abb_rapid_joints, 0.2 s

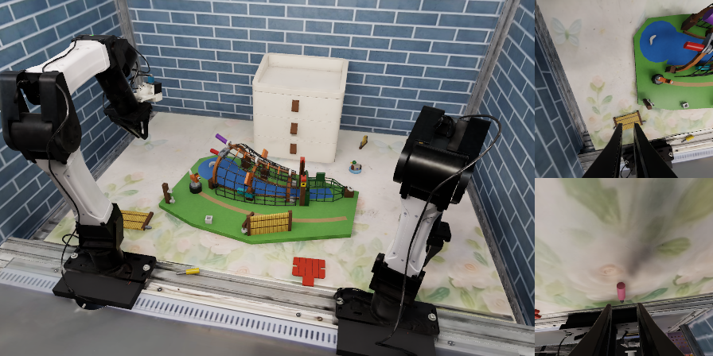R joints -21 82 42 -63 6 -14, 135 -376 48, -26 0 -97, -13 -99 4, 32. L joints 7 79 77 -74 6 22, 272 326 209, 24 -7 -97, -27 -96 1, 16. Camera -467 -153 704, 77 15 -62, 20 -98 0
T_ROB_R: MoveAbsJ [-21.0,81.5,41.5,-63.4,5.6,-13.6], vmax, fine, tool0;
T_ROB_R: g_MoveTo 32.5;
T_ROB_L: MoveAbsJ [7.1,78.9,76.6,-74.1,6.0,22.3], vmax, fine, tool0;
T_ROB_L: g_MoveTo 15.5;

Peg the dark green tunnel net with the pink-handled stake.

T_ROB_R: MoveAbsJ [-21.7,80.8,41.3,-64.7,4.2,-14.7], vmax, fine, tool0;
T_ROB_R: g_MoveTo 31.2;
T_ROB_L: g_MoveTo 15.1;
